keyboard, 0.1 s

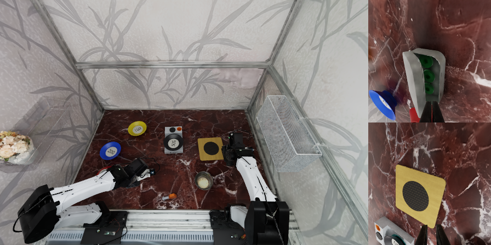R 226 784 402, 1 88 48, 21 47 -86, 13. L -277 846 314, -13 89 45, 19 46 -87, 0. Camera 905, -1 78 63, 100 1 0

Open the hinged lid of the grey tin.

L> f3 w2
